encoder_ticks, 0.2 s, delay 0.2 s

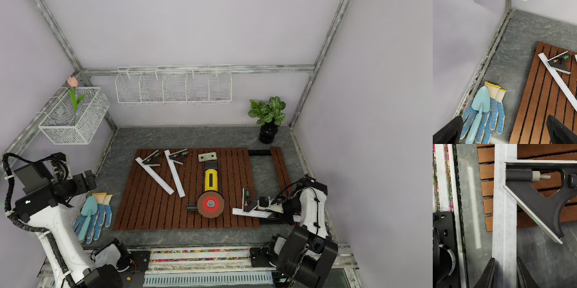R joints -29 66 44 -81 -27 -114, 136 -292 95, 4 50 -87, 99 -14 -3, 25. L joints 39 54 68 -62 14 14, 217 426 270, 66 23 -72, 34 -94 0, 94. Camera -123 -64 883, 63 -2 -77, -3 -100 0
1718,2802,2551,1126,1736,748,25,2495,2657,2827,1339,2208,2205,94

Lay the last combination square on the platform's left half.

1715,2804,2564,1114,1724,738,14,2495,2657,2827,1339,2208,2205,94
